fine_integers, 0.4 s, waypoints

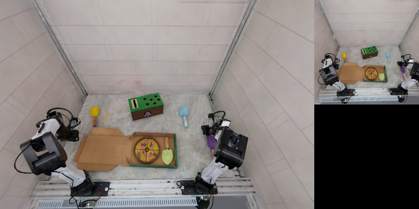R 380 -439 35, 72 12 -68, -16 99 1, 63. L 272 471 75, 11 2 -99, 6 100 3, 41. Camera -122 -58 893, 64 -2 -77, -2 -100 1
38018,-43936,3491,-1823,23148,898,6343,27186,47100,7501,893,30331,403,4142

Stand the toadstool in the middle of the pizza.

37688,-43614,2702,-1799,23297,957,6444,27354,46667,7900,850,30042,60,4232
